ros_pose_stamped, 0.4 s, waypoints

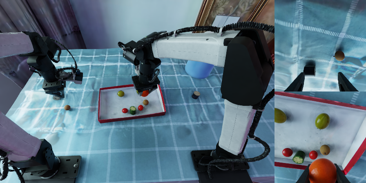R 273 -43 88, 1 1 -100, 27 -96 -1, 38. L 299 333 83, -1 0 -100, -98 -19 1, 59. Camera -73 9 551, 61 -3 -80, -4 -100 1
right_pose: {position: {x: 0.2732, y: -0.0425, z: 0.0877}, orientation: {x: -0.991, y: -0.136, z: -0.007, w: 0.006}}
right_gripper: {position: 0.0376}
left_pose: {position: {x: 0.2986, y: 0.3334, z: 0.0832}, orientation: {x: 0.773, y: -0.635, z: -0.004, w: 0.003}}
left_gripper: {position: 0.0587}

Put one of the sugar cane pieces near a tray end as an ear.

right_pose: {position: {x: 0.2722, y: 0.0007, z: 0.0803}, orientation: {x: -0.981, y: -0.196, z: 0.006, w: -0.002}}
right_gripper: {position: 0.0349}
left_pose: {position: {x: 0.3132, y: 0.3794, z: 0.0792}, orientation: {x: 0.763, y: -0.646, z: 0.000, w: 0.001}}
